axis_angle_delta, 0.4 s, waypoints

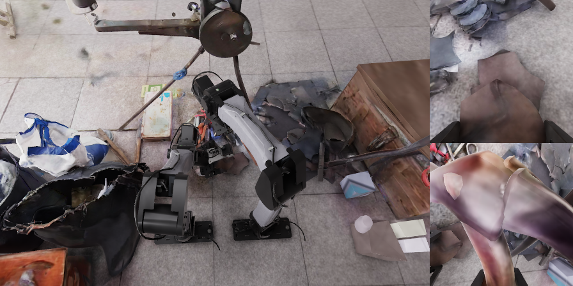R 303 -56 211, 30 -39 -87, 23 -86 46, 24. L 243 -8 52, 17 -71 -68, -98 -13 -11, 78. Camera -127 40 905, 46 -3 -88, -4 -100 1

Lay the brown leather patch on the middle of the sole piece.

right position: 0.1 -0.5 0.3; rotation: -0.27 -0.94 0.22 4.3; gripper: 0.0
left position: -0.2 0.0 -1.5; rotation: -0.36 0.93 0.01 6.1; gripper: 3.7
